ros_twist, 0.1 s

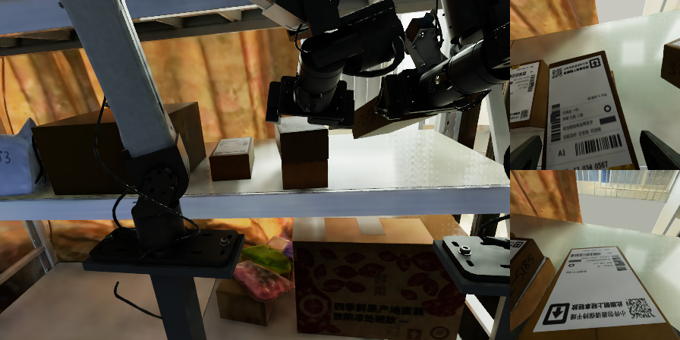R 253 -129 137, 86 31 -41, 34 -94 -1, 82. L 222 38 124, 79 15 -59, 7 -99 -16, 91. Camera -312 21 236, 91 20 -35, 18 -98 -9

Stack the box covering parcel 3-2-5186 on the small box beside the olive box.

right_twist: {linear: {x: -0.001, y: 0.002, z: -0.007}, angular: {x: 0.00, y: 0.00, z: 0.00}}
right_gripper: {position: 0.041}
left_twist: {linear: {x: -0.004, y: 0.013, z: -0.030}, angular: {x: 0.00, y: 0.00, z: 0.00}}
left_gripper: {position: 0.092}
